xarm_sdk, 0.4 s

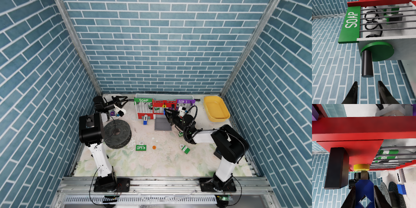R 402 -15 188, 74 67 -2, -2 -1 -100, 27. L 497 264 202, 47 -88 1, 4 1 -100, 32. Camera -126 60 893, 64 -1 -77, 0 -100 1
right.set_servo_cartesian([401.6, -15.1, 188.4, -91.1, 0.4, -48.0])
right.set_gripper_position(250)
left.set_servo_cartesian([497.2, 263.6, 201.6, -89.2, 2.3, -151.9])
left.set_gripper_position(292)

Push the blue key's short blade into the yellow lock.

right.set_servo_cartesian([402.0, -15.8, 191.1, -90.7, 0.4, -48.0])
right.set_gripper_position(0)
left.set_servo_cartesian([497.3, 263.6, 201.5, -89.2, 2.3, -151.9])
left.set_gripper_position(291)
